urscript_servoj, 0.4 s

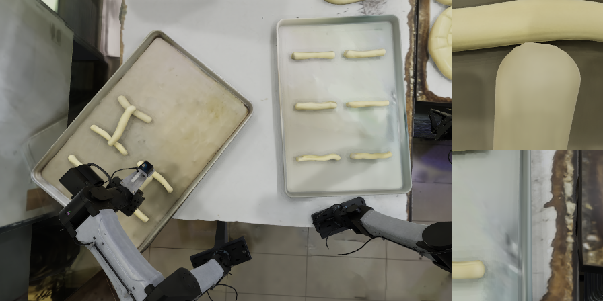R joints -68 93 66 -27 -36 -38, 242 -568 152, 72 -22 -65, -31 -95 -1, 40. L joints 26 112 98 -76 0 85, 331 392 116, -1 0 -100, -86 -52 1, 24. Camera 327 93 802, 4 -2 -100, -34 -94 0
servoj([-1.1937, 1.6239, 1.1475, -0.4658, -0.6297, -0.6713]) # right
rq_move(147) # right
servoj([0.4522, 1.9620, 1.7070, -1.3310, -0.0011, 1.4786]) # left
rq_move(191) # left

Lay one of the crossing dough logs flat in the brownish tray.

rq_move(149) # right
servoj([0.4490, 1.9525, 1.7287, -1.3685, -0.0012, 1.4779]) # left
rq_move(209) # left
